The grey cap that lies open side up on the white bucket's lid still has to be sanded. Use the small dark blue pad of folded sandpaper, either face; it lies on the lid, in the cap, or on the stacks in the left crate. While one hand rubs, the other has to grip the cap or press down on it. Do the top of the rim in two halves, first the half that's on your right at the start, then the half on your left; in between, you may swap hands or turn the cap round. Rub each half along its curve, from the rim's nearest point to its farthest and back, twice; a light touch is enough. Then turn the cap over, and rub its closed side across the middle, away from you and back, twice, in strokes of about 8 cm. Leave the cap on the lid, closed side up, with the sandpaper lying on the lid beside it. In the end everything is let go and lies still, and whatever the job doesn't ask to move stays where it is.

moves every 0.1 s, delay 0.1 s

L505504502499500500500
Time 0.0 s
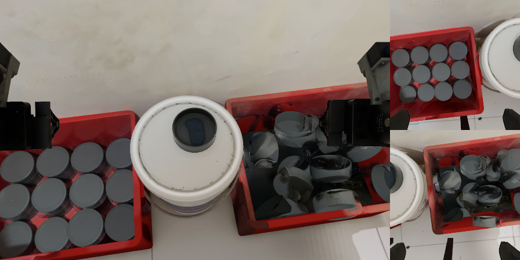C564 R568608305499589545600501501092 L432604302499587549600499503092

L509507504498499500500
L522517510496498499472
L530525516494496499472
L542537522490494498487
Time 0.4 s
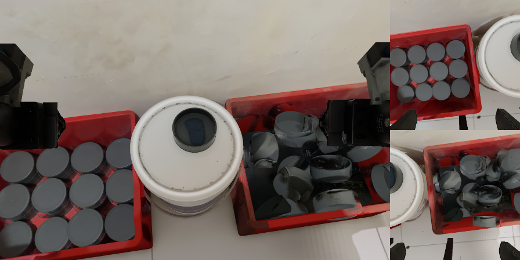C564 R568608305499589545600501501092 L435606303500588548600499502078

L549544526488491498500
L555549529487488498500
L557551530487487499500
L558551530487486499500
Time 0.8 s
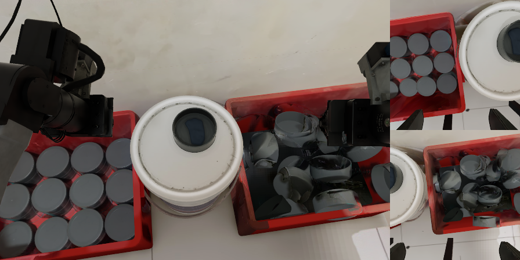C564 R568608305499589545600501501092 L456622312502594533600497502065

L560550531488486498500
L562544535491486498500
L564539537492487497500
L563538536492488496500
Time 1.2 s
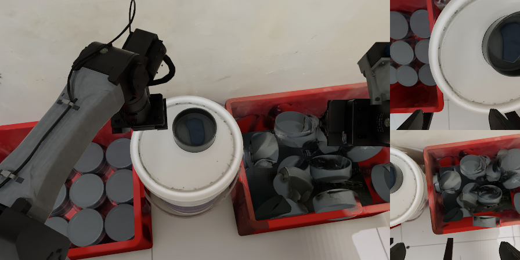C564 R568608305499589545600501501092 L476642322499599515599499512065

L562538532491489496500
L554532525492491496500
L548526521494493495500
L534514515497494495500
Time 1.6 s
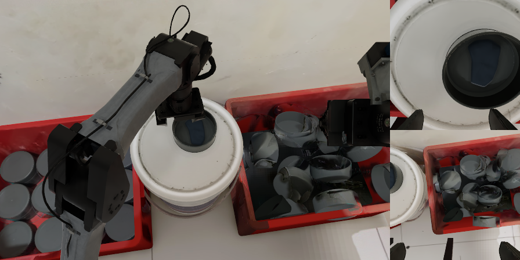C564 R568608305499589545600501501092 L494656332499600503598501520065

L524507511499496496500
L514500506500497497500
L510498504
L508498502
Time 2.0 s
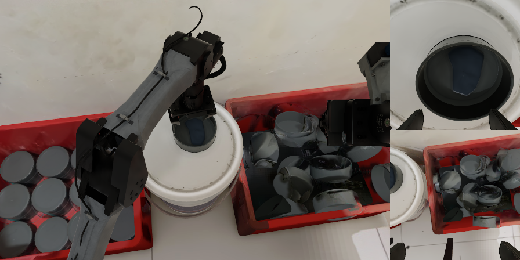C564 R568608305499589545600501501092 L499660335501600501597499524065

L507499502
L507499501
L506500501
L504500500
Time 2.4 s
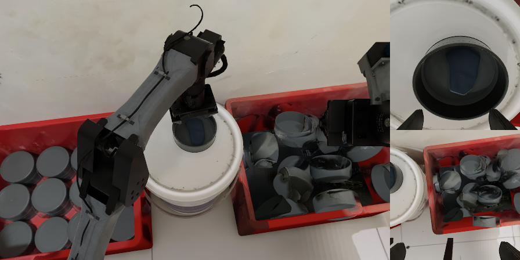C564 R568608305499589545600501501092 L501659335502600501597498525065

hold
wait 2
L500507500
L501514500
L501528499
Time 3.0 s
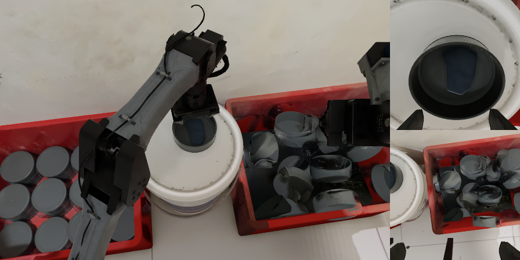C564 R568608305499589545600501501092 L502660336503600502597497525065

L501539495
L500541493
L499538492498499502500
L497531493498499502500
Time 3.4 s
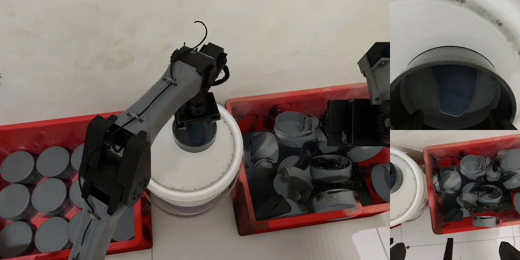C564 R568608305499589545600501501092 L503669337503600503597496525065

L496528492497499502500
L495524492496500502500
L494523490495500503500
L494517491496500503500
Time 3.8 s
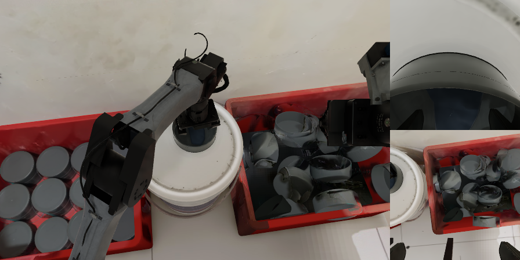C564 R568608305499589545600501501092 L503676336503600502597497526065

L495513493497500502500
L495512493497500502500
L495512493497500502500
L495512493497500502500
L495512493497500502500
L495512493497500502500
L495512493497500502500
L495512493497500502500
L495512493497500502500
L495512493497500502500
L495512493497500502500
L495512493497500502500
L496512494497500502500
L496512494497500502500
L497512495497500502495
L497512496497500502495
L498511496497500502489
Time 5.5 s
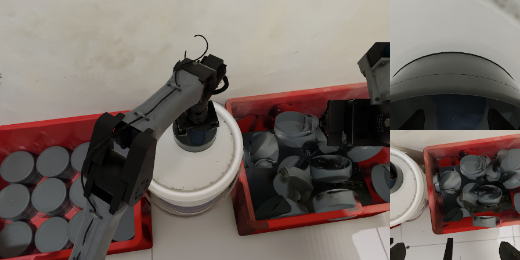C564 R568608305499589545600501501092 L503678335502600501597498526063

L499511496497500501489
R496504502 L499506497498500501489
R492508504 L500500498499500500489
R478523512500500500495 L501489500500500500489
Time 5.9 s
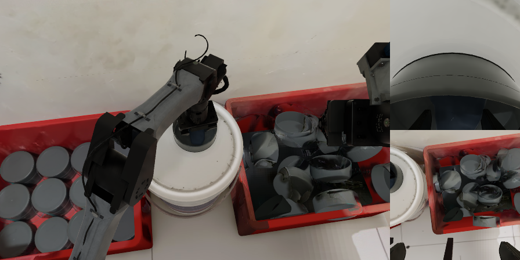C564 R568609305498590544600501501092 L503678335501600501597498526049

R466534517500501500495 L502478501501500499489
R456545519498503500489 L502468503502500499489
R454549520498505499489 L502462504502500499495
R453551522498507499489 L502458504503500498495
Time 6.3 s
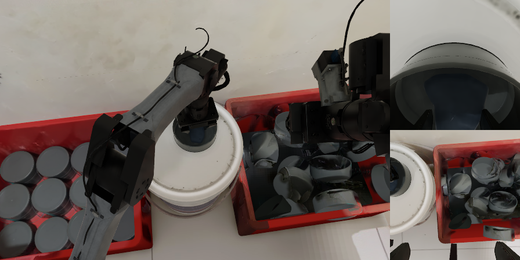C564 R554621312496590544600501508081 L503671335501600499597500526047

R454556524497508499489 L503459505503500498495
R455559525496508499489 L493471500502502499505
R455558524497508498489 L486480500502503499500
R455557524497508498489 L465492492500506500500
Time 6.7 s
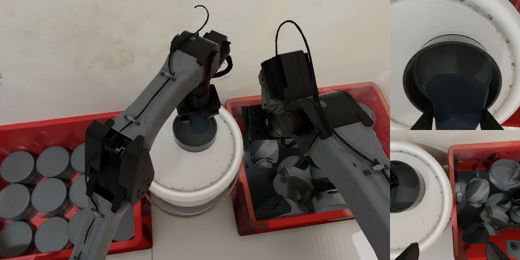C564 R536639322496590543600501507064 L503660335502600500597498525047

R455556524498507498489 L447492486501509500500
R463547521498507498489 L431487486503510499500
R471539516498506498489 L425485485504512498500
R483519512501505499489 L427489483504514499500
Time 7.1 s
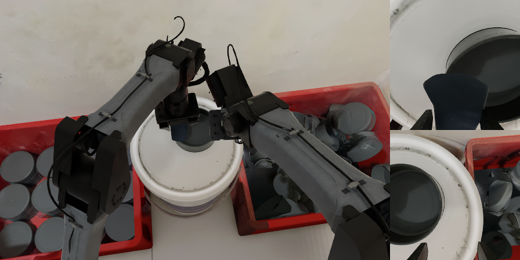C564 R521658328499592539600499505048 L488662331502600497598499520047

R490503512503504501489 L430495481503516499500
R495493511505503501492 L442496483502515500500
R496492510504503501500 L453496485502514500500
R496493509504502500500 L472494491503511500500
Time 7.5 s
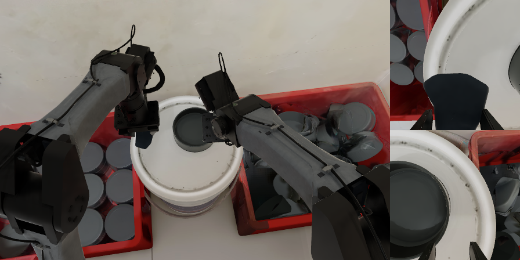C564 R518663329501593538600498503034 L467663326503600497599498511047

R496493508503502500500 L486492494503508500500
R496493508503502500500 L493492497503505500500
R497495506 L494492497503503500500
R499498503 L494492497503501500500
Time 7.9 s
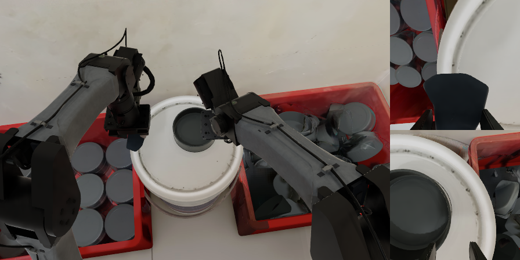C564 R518661331501592540600498502034 L463663325503600497600497504047

L494492497503501500500
L494492498503500500500
L495495499
L497499499
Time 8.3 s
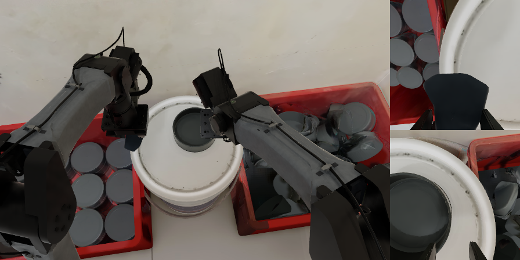C564 R518661331502591540600498500034 L462661324503600499600497503047

L499501499
hold
hold
hold
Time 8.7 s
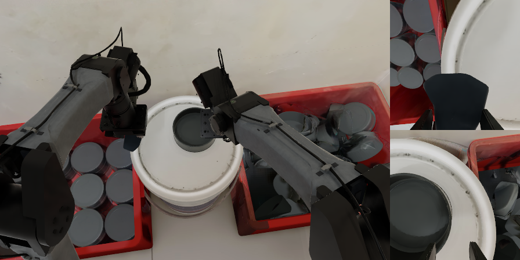C564 R518661331502591540600498500034 L462661324503600500600497503047

R499505502
R499510505
R498520511
R498528515
R500529514
R502527511
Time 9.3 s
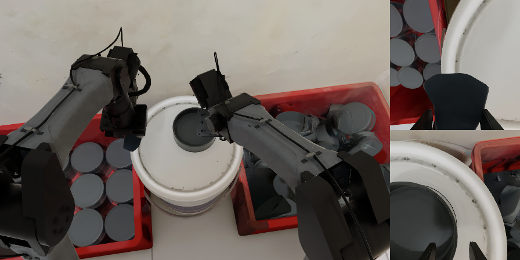C564 R516666335501591541600499500034 L462661324503600500600497503047

R503517508499499500495
R505511505500499500495
R506505503500499500489
R506503501499499500489
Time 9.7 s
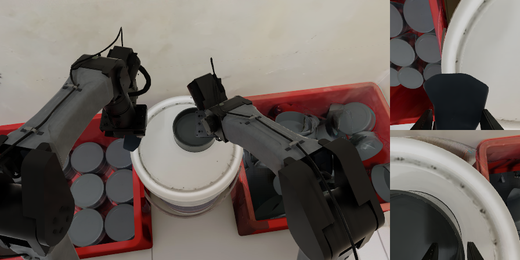C564 R514673338501591541600498501027 L462661324503600500600497503047

R507504500499500500489
R507503500499500500489
R507497498499500500491 L501501500
R506491495499499500493 L503501501
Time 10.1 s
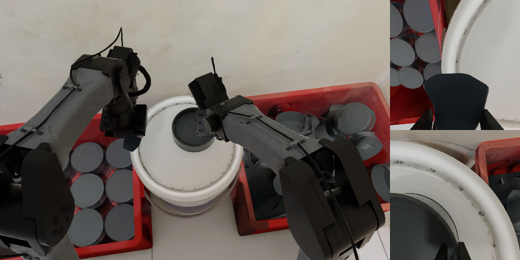C564 R515673338501591542600498501010 L462661324503600500600497503047

R509485483499499500495 L516506502
R514480472499500501495 L529511504
R519480457500500501495 L548519507
R521480450502500502495 L562527509
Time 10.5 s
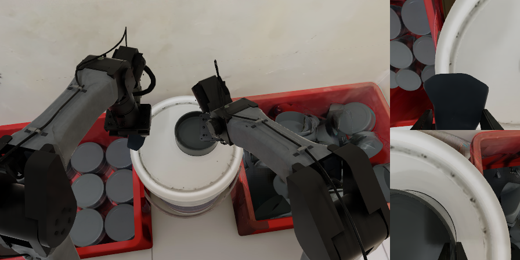C564 R518672332503592539600496501007 L466661324503600502600497502047

R521482446503500503505 L568531512
R520484446503500503500 L568530513
R517487452503500503500 L556528513500497500500
R513489456502500502500 L545527512500496500500
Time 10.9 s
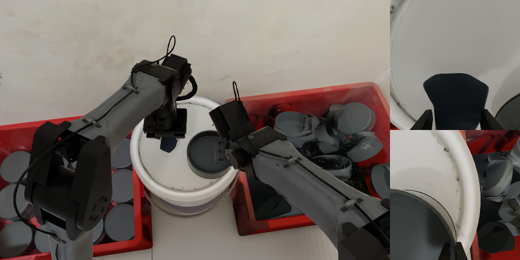C564 R527668315503592539600497501007 L487670327503600500600497500047

R508493468 L526526508499496500500
R505495479 L515525506499497500500
R502496489 L508520504
R501497492 L506518501
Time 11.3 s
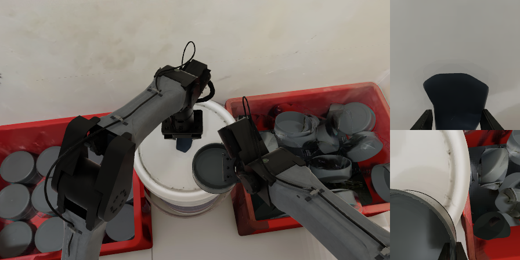C564 R530666307502592540600497502007 L495675329503600502600496502047

R500497494 L505517499498500501519
R500497494 L504516498497500501519
R500497494 L503516496496500502511
R500497494 L503516495496500502500
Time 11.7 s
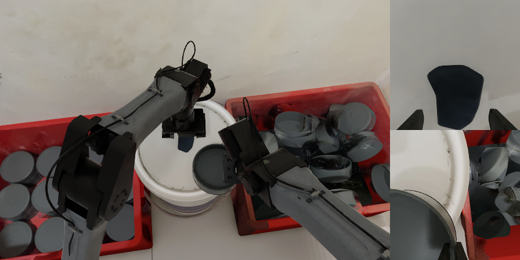C564 R530666306502592539600497502007 L495676330504600503600495503065

R500496496 L503516495496500502500
R501498498 L503515495496501502500
L502507496497501501500
L502494498
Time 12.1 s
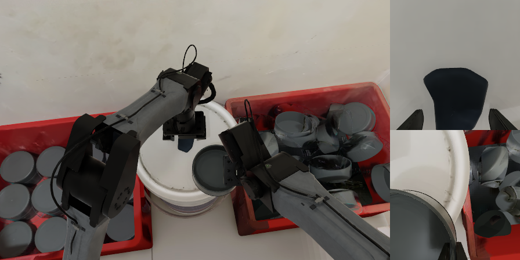C564 R530665305501591540600498501007 L495678330503600501600497503065

L500478496500501492500
L499464495502501483500
R498499502501500502500 L494452488504501469507
R497500503501500503500 L490442486506501457507
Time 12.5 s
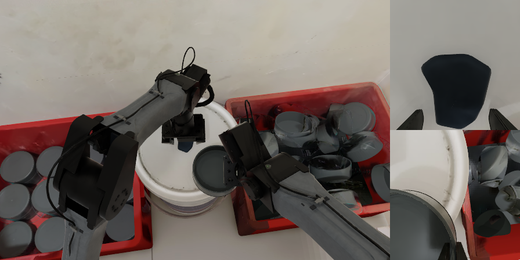C564 R530666305501591540600498501007 L495677327509600499600491503067

R490500510502501509500 L488443481506503449500
R483499516504502515500 L492451475506505446500
R476500520504503520500 L496461470505508444500
R476504520502503522500 L498464468505509442500
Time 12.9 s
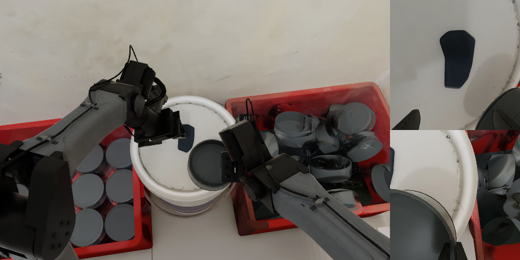C564 R526664309494588546600507501007 L486664323552585507585448505071

R479507517499503520500 L500465472507508444500
R483510511497502517500 L500465474509507447500
R488509505496501512500 L503466481510506458500
R493508502496500508500 L503469489510505469500
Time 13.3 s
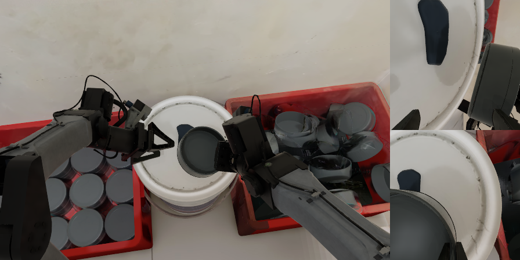C564 R521664315480584551597524498007 L482661314586551507551414504071

R496507501497500505500 L504475495509504480500
R498507502497500503500 L502483497506502487500
R499507501497500502500 L500490497504501491500
R499506502497499502500 L499493498502501493500
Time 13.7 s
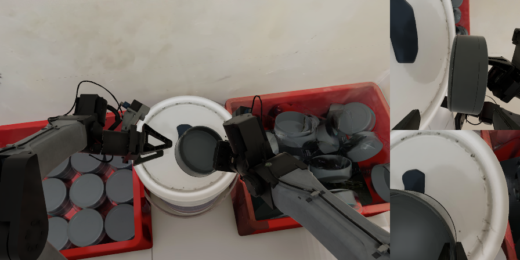C564 R520664315477584550596528497007 L483656313594535506535406497071

R498504502 L498493499502500495500
R498500502 L499495499502500496500
R498498502 L500496499
R499498502 L500497499
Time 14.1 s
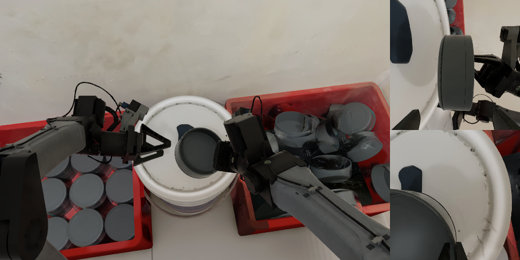C564 R519666314476585547596529497007 L483655312595530506531405495071

R499498503 L500498500
R500498502
R500498502
R500497502
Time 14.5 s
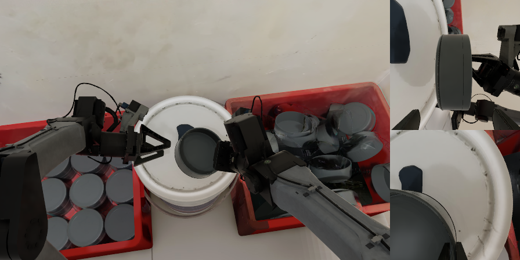C564 R519666315475585547595530497007 L483655312595529506530405495071

R499497502
R499497502
R499497502 L501499501
R500497502 L502500501
R500498501 L506502500
L509503499
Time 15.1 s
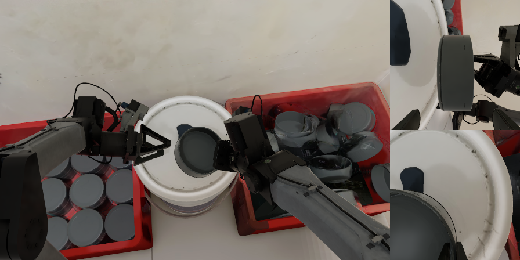C564 R519666315475584548595530497007 L483655313595529507530405493071

L511504499
L515504498497501500500
L519505498497501500500
L522506497496500501500
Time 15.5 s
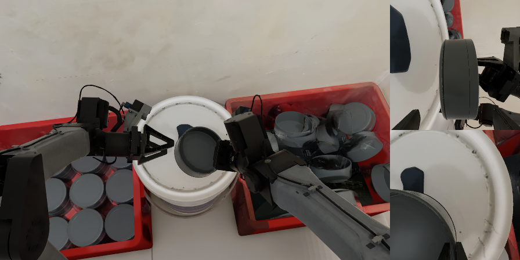C564 R519666315475584548595530497007 L486656314596528509529405491071

L525508496494500501500
L527509497493499501500
L523508498492499502500
L519509497491499502500
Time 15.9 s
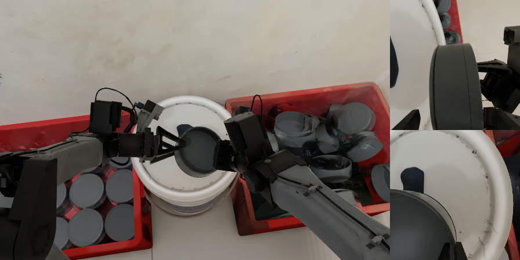C564 R519666315475584548595530497007 L493658314596527508528405487071

L511508498492498502500
L507508499494499502500
L504508498494499502500
L504507499497500502500
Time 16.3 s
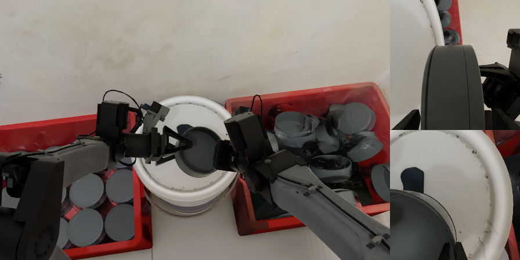C564 R519666315475584548595530497007 L496658314596527508528404492071

L504507499497500502460
L504507498498500502460
L503506499498500502460
L503504498498501501460
